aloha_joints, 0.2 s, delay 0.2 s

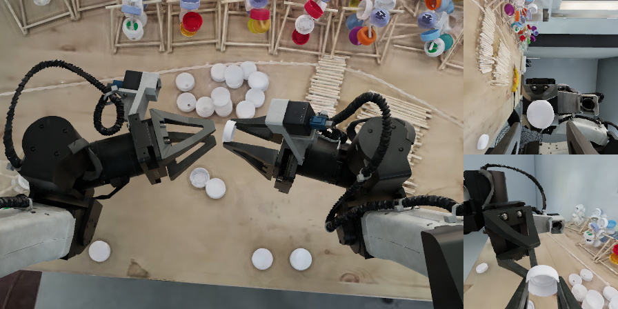R joints 14 104 30 71 -63 -2, 311 -1 153, 23 97 -2, 97 -23 -2, 28. L joints -8 96 23 72 62 -89, 306 38 161, 35 -94 -2, 2 -1 100, 46. Camera 107 -9 699, 31 2 -95, 7 -100 0
[-0.133, 1.683, 0.395, 1.248, 1.083, -1.552, 0.49, 0.240, 1.809, 0.515, 1.237, -1.106, -0.026, 0.30]

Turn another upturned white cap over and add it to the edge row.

[-0.200, 1.767, 0.470, 1.253, 1.082, -1.554, 0.49, 0.240, 1.809, 0.515, 1.237, -1.106, -0.026, 0.24]
